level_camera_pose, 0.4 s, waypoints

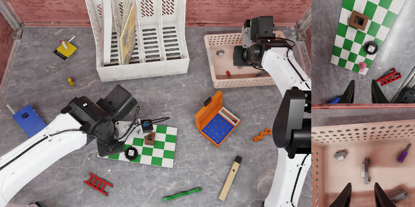R 302 783 540, 0 86 50, 100 1 -1, 38. L -120 727 215, 6 99 9, 23 7 -97, 27. Camera 847, -1 91 42, 100 1 0
R575696385500586550600501499038 L470682304506599509523507403027

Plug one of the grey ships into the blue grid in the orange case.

R576698385500587550600500499038 L470682304506599509523507403029
